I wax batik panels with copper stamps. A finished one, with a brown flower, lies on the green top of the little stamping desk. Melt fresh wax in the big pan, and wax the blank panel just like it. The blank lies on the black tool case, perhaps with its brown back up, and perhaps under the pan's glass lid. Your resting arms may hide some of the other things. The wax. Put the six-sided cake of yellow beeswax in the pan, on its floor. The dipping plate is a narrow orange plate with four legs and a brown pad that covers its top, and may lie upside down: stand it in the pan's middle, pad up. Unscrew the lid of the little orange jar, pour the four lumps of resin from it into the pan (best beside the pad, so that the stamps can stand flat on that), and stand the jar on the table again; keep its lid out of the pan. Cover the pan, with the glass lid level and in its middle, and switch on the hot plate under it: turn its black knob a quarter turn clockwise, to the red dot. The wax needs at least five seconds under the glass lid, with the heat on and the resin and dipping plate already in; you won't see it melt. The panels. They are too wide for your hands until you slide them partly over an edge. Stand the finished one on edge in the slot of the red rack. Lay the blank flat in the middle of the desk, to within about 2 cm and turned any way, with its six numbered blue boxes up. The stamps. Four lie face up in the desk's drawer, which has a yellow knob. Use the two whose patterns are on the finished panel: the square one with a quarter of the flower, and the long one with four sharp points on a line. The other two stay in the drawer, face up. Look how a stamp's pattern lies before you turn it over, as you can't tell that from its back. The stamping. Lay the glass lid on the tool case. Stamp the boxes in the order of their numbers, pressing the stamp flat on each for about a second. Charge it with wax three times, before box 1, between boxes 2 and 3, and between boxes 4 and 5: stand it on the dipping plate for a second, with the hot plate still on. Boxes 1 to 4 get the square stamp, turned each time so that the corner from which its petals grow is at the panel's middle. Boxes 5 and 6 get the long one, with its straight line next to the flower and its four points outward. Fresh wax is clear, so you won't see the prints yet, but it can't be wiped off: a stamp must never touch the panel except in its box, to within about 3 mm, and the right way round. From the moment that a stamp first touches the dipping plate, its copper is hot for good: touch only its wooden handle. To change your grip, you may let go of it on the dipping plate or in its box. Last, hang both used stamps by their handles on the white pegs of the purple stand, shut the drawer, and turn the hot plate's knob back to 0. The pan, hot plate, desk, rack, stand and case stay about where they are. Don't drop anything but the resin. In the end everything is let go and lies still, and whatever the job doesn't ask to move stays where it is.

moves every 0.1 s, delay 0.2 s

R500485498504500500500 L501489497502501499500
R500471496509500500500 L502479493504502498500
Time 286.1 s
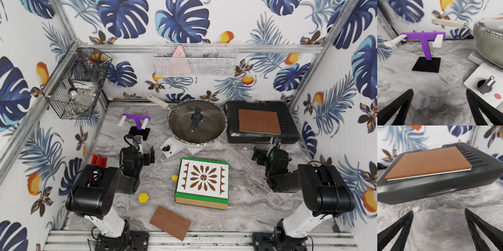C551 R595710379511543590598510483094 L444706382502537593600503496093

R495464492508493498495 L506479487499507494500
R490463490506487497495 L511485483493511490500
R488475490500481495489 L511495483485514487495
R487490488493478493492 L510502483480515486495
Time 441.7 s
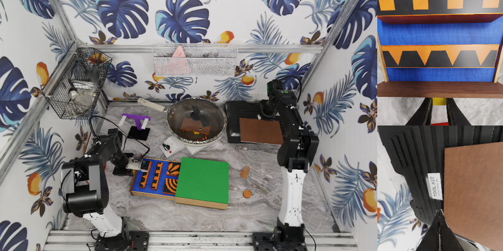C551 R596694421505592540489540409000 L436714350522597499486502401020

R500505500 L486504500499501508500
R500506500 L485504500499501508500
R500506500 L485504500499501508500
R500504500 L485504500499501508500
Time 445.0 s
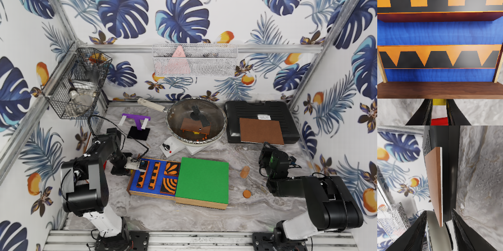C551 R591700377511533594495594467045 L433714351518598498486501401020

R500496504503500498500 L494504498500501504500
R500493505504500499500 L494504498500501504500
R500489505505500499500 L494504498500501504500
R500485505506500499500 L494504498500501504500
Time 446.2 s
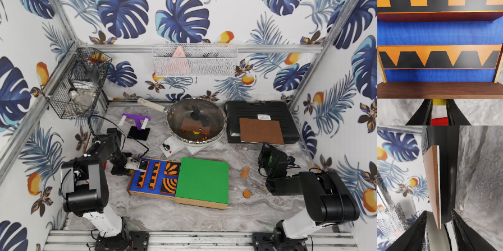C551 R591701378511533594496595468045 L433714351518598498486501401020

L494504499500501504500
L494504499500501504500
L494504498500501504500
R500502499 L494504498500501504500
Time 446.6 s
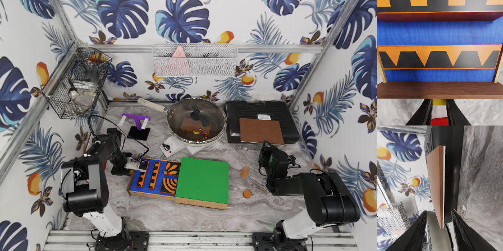C551 R591700378511531595496595469045 L433714351518598498486501401020

R500502499 L494504498500501504500
R500502499 L494504498500501504500
R500502499 L494504498500501504500
R500502499 L494504498500501504500
R500502499 L494504498500501504500
R500503499 L494504498500501504525
R500503499 L494504498500501504525
R500503499 L495493492497501502515
R500503499 L498481489495501501500
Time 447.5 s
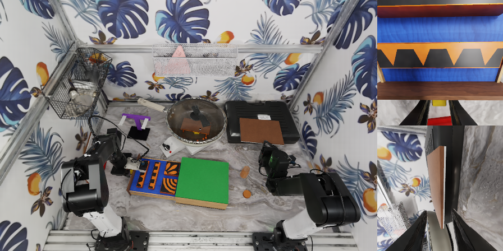C551 R591699378511531595496595470045 L432715351516599499486501401037

R500502500 L499466489495500499500
R500502500 L499452492496500498500
L512445499500497495512
L526445502502493493512
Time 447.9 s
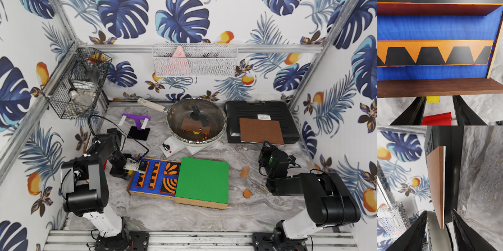C551 R591700378511531594496595469045 L432712349514599494486496401045

L539456501502493492512
L547465502501494492506
L547472503501494492500
L546475504501494493506
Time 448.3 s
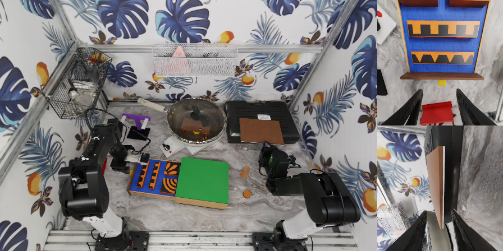C551 R591700378511531594496595469045 L438700352517599498488500401060

L546477505501494494506
L547479505501495494500
L533482504501495494500
L533486504500496494508
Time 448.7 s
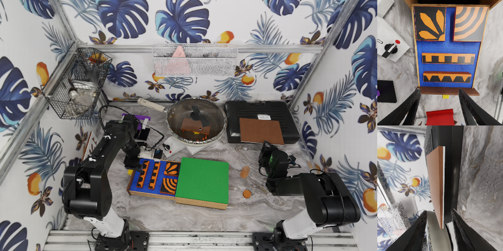C551 R591700378511531594496595469045 L452696353520598499489501401067

L537489505499497495508
L546488507499498495500
L537489506500498495500
L534495508501499494500
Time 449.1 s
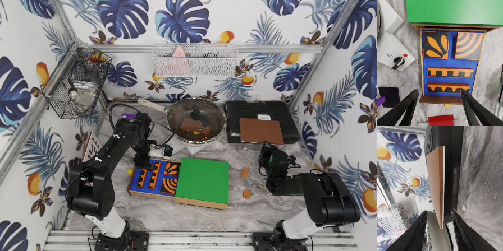C551 R591700378511531594496595469045 L463694354521598499490501401074

L532501510502501494500
L532502512503502494500
L529506511504502494500
L521506511504500494500
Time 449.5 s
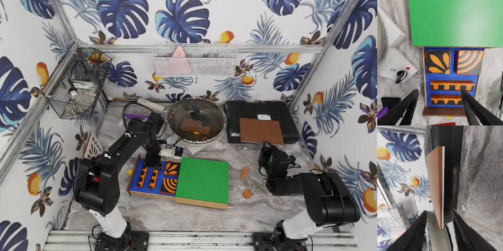C551 R591700378511531594496595469045 L473696354522597498488500401074

L515508510503499494500
L512511505501500495500
L511508503500500496500
L510505500500500497500
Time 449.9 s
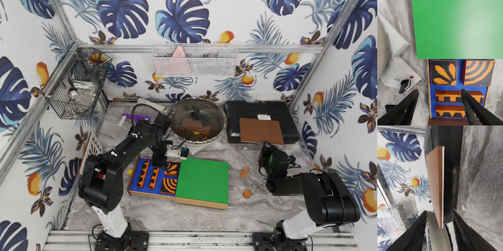C551 R591700378511531594496595469045 L478699357524597500487504401074

L508502498499500497500
L505503495497500498500
L503504494497500498500
L503504492496500498500
